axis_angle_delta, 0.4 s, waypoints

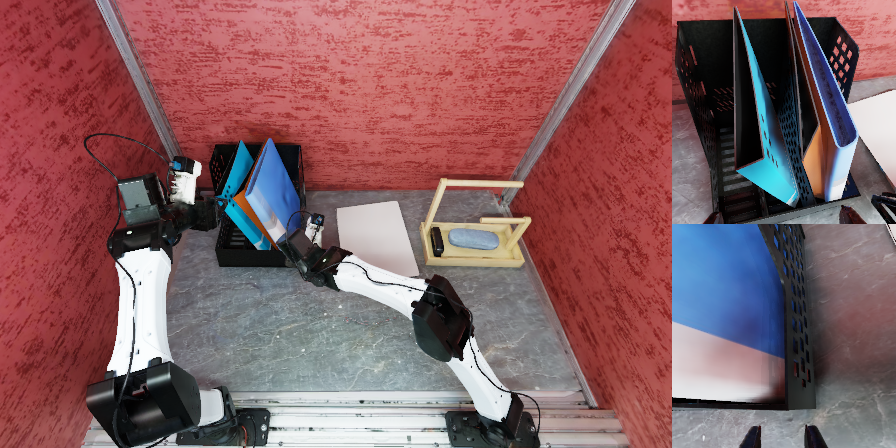R 413 150 132, 73 24 -65, -1 -94 -35, 23. L 401 344 336, 83 -26 -49, -24 -96 12, 59. Camera -110 66 895, 63 -1 -78, 0 -100 2

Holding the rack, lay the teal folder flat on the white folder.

right position: 0.1 -0.1 0.1; rotation: 0.91 -0.28 -0.31 0.2
left position: -0.2 1.3 -1.2; rotation: -0.55 0.59 0.59 11.8; gripper: 5.8
